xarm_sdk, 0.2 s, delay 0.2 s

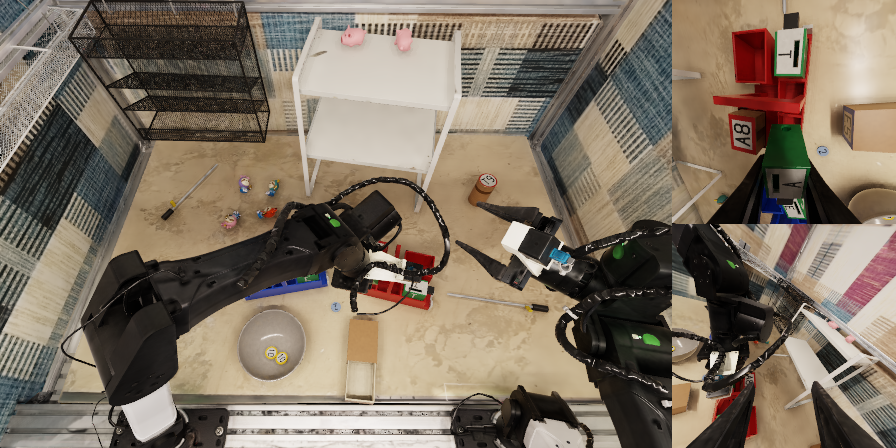R 249 -195 319, 60 80 -9, 72 -48 51, 59. L 270 -49 115, 19 -27 -94, -94 21 -25, 34. Camera -2 0 744, 52 1 -86, 0 -100 -1
right.set_servo_cartesian([248.9, -194.9, 319.3, 100.3, -58.8, 134.4])
right.set_gripper_position(538)
left.set_servo_cartesian([269.6, -49.2, 114.6, -164.9, -12.5, -105.7])
left.set_gripper_position(306)

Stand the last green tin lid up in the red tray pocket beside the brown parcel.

right.set_servo_cartesian([248.7, -194.9, 318.1, 100.8, -59.2, 134.0])
right.set_gripper_position(539)
left.set_servo_cartesian([273.6, -53.4, 104.5, -164.3, -11.3, -105.7])
left.set_gripper_position(204)
